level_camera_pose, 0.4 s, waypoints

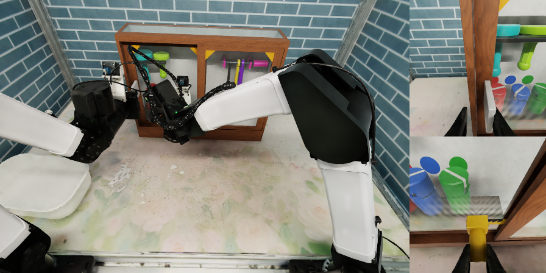R -48 394 522, 3 48 88, 100 -1 -3, 19. L -208 326 531, 4 9 99, 100 -1 -4, 31. Camera 522, 2 68 74, 100 -3 0
R488599380503548588600499497019 L448581383504509599600499496031

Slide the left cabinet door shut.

R493597380498548588600505499000 L447582383502510599600499498030
